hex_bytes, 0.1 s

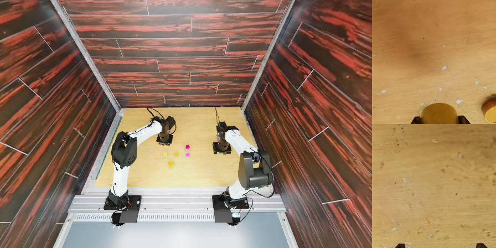R 218 796 383, 1 100 -1, 100 -1 0, 55. L -142 825 461, 1 100 0, 99 0 -14, 30. Camera 884, 0 79 62, 100 0 0

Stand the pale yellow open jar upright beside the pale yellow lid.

8008008008008008006317FE800827800800800CC1
